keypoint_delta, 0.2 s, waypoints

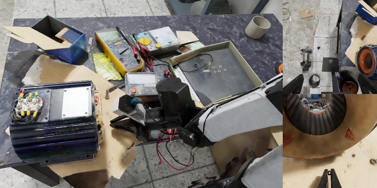R -5 516 216, -89 45 3, 4 1 100, 7. L -386 252 145, -12 89 45, 97 0 25, 95. Camera 555, 11 85 52, 99 -13 0

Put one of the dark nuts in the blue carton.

R503497503499500510500500501 L500500500500500500500500500
